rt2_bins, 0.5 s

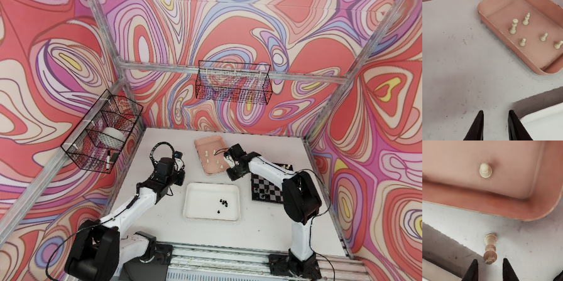R 379 -52 57, 24 17 -96, 56 -83 -1, 23. L 336 218 134, 73 -19 -66, -25 -97 0, 22. Camera -93 53 882, 65 3 -76, 7 -100 3

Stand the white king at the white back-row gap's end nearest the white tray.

0 129 129 118 128 128 128 191 128 128 128 128 128 128 191
